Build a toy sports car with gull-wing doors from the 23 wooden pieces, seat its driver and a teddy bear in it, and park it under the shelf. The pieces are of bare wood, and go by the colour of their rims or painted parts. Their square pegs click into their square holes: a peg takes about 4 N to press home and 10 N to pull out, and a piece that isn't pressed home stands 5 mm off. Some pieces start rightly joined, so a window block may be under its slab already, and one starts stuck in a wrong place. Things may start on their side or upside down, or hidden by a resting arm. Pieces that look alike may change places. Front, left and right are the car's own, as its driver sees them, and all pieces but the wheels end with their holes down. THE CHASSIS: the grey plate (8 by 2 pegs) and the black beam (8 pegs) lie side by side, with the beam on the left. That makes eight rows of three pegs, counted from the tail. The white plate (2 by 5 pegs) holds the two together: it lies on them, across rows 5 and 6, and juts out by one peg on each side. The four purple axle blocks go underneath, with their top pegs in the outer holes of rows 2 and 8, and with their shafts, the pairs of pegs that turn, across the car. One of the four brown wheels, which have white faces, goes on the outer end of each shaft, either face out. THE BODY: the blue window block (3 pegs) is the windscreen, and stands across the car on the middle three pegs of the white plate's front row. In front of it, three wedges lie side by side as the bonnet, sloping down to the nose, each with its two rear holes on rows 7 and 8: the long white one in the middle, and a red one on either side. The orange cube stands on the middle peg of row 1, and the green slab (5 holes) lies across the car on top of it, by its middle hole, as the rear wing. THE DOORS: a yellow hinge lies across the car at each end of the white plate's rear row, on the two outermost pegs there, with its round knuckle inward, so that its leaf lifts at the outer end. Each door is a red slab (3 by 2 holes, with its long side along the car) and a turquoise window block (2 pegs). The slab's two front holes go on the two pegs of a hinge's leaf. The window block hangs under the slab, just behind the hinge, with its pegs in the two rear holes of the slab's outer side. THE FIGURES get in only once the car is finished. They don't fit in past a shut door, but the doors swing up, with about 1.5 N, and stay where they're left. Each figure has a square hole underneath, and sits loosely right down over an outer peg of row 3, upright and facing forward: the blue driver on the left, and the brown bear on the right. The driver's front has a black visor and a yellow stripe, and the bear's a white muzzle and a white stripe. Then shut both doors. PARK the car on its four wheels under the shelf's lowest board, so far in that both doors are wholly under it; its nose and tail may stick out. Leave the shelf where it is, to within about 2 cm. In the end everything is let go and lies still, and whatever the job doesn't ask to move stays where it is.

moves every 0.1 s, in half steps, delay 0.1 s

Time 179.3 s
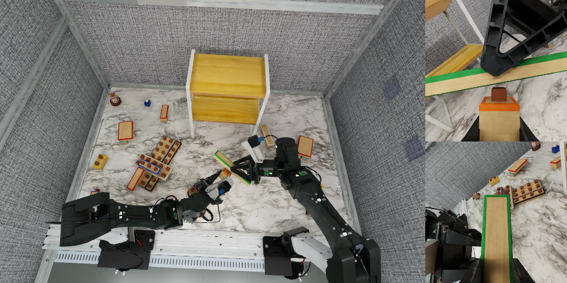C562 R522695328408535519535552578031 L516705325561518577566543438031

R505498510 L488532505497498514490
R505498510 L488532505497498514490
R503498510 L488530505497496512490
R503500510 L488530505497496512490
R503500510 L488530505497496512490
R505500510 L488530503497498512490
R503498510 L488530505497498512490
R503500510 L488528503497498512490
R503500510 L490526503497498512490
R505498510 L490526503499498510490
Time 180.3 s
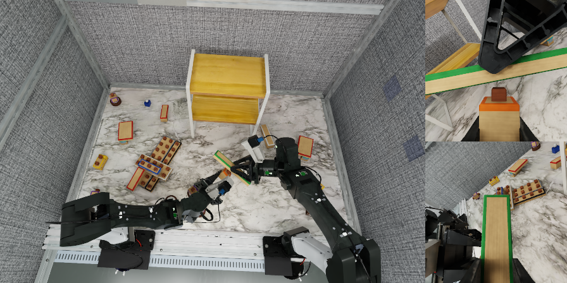C562 R522695328408535519535552578031 L515705325561519577565544438031

R505498510 L490524503499498510490
R503498510 L490522503498498508490
R503498510 L492522502498498508490
R503500510 L492522502498498508490
R505500510 L492522502498498508490
R505500510 L490522503498498508490
R503498510 L490522503498498508490
R503498510 L498516502496496508490
R503500510 L508506504493494510490
R505498510 L512500503493492510490
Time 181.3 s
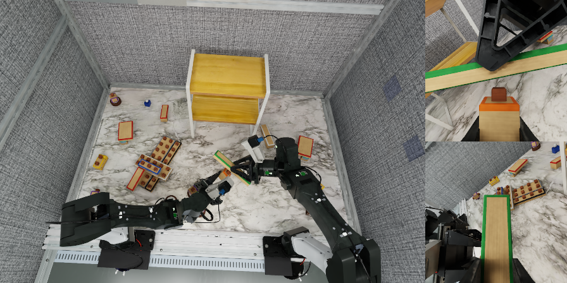C562 R522695328408535519535552578031 L515706325560521577564545438031

R503498510 L508502504494492508490
R502500508 L498518502494492508490
R502500506 L496518500496494506490
R502500506 L498518498496496506490
R502500506 L498518500496496506490
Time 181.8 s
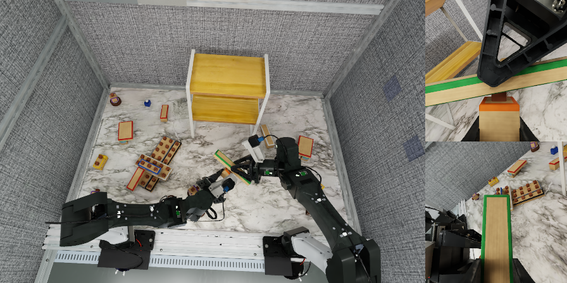C562 R522695328408535519536551578031 L517704325558523578565545439031

R502500506 L498518498496496506490
R502500506 L498518498498496504490
R502500506 L496518498498496504490
R502500506 L496518500498496504490
R502500506 L496518500498496504490
R502500506 L496518500498496504490
R500500506 L496518500498496504490
R500500504 L496518500498496504490
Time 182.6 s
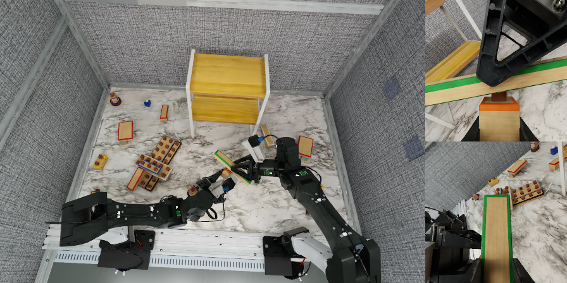C562 R522694328408535519536551578031 L517704325558523578565545439031

L498518500498498504490
L498516498
L498510498
L498508498
L498508500
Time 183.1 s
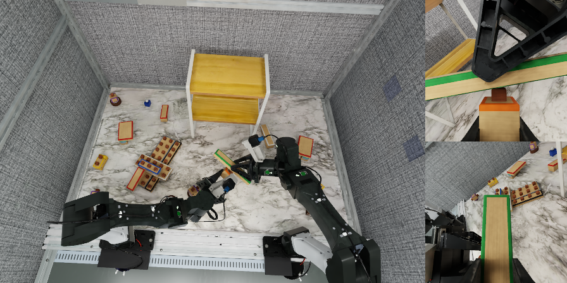C562 R522694329408535520536550578031 L517705325557524579566545439031

L498508500
L498508498
L498508498
L498508500
L498508500
L498508500
L498508498
L498508498
L498508502
L500508506502502502490
L500508508
L500508506
L498508504
L498508504
L498508504
L498510504
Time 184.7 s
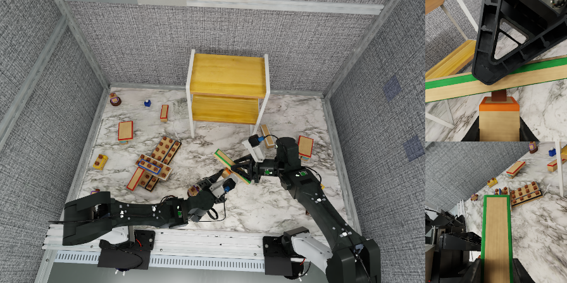C562 R522694329409535520537550578031 L517705326557523579566544439031

L498510502502504504490
L498510502502504504490
L498512502
L496514502
L496514502
L496514502
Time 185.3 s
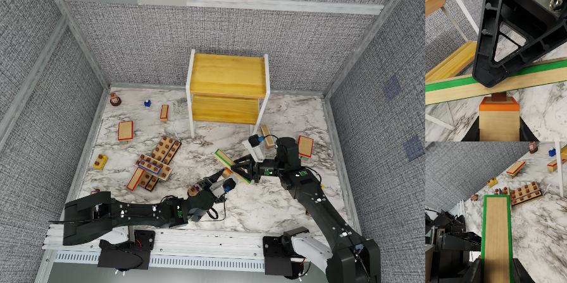C562 R522694329409535520537550578031 L518704326558522579566545439031

L496514502
L496514502
L496512502
L498506500
hold
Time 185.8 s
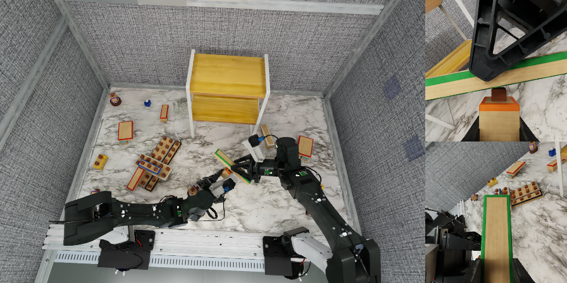C562 R522694329409535520537550578031 L517706326558523578564546439031

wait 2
L500498502
L502496502
L504494504
L506494504
R500506498496500500490 L510480503502500496490
R500512494494498498490 L516466505501500490490
R499520490490498499490 L520448505503500482490
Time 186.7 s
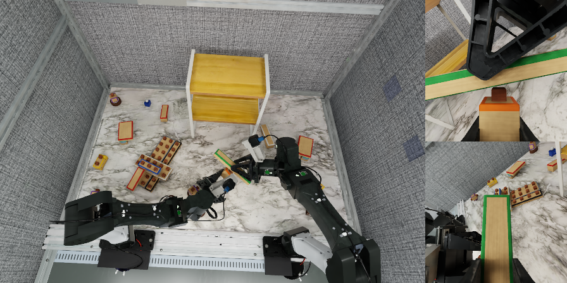C562 R522695329409535520537550578031 L517706326558523578564546438031

R499528486486498497490 L522430505505500476490
R503532488484500495490 L514428505507498476490
R505538490482502493490 L512418507506496472490
R510542491481504491490 L509410512508494469490
R512546491479506489490 L505402514508492467490
R512548491479508489490 L505398514508492465490
R512552491479508487490 L503396514510492463490
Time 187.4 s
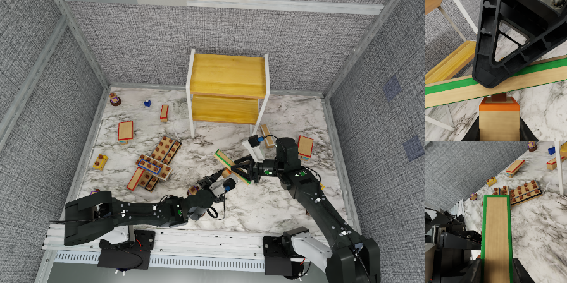C562 R522696329409536521537551578031 L518705327558523578564546439031

R512548491479506489490 L505396514510492463490
R509542489481504491490 L505394512510492463490
R507540488481502491490 L507396510511492453490
R507542486479502491490 L509396510515492443490
R507540486479502491490 L510398507516492435490
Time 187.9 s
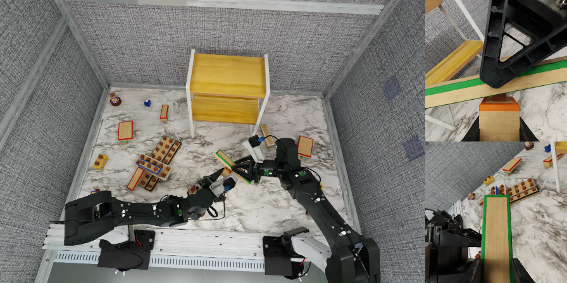C562 R523697329410537522539551577031 L517705327558523578565546439031

R507542484479502491490 L512400505518492429490
R505540482479500491490 L512402503518494429490
R501538478480498493490 L512402501516494431490
R499538474478496495490 L512400499516496431490
R496536470476494495490 L516398495516498433490
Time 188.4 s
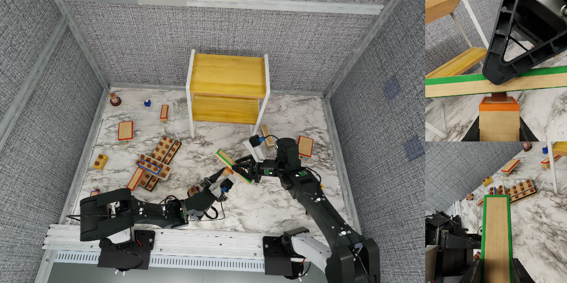C562 R524697330410537523540550577031 L519706328559509580573538442031

R494540462472492496490 L518384493515504439490
R492544456470490496490 L520374491513508447490
R491550450464490496490 L519360487515508447490
R491558444458490494490 L521344487517510443490
R491562442456492494490 L521340485517508439490
R493568440452494495490 L521336485519506437490
R493568438454494493490 L521336485517506437490
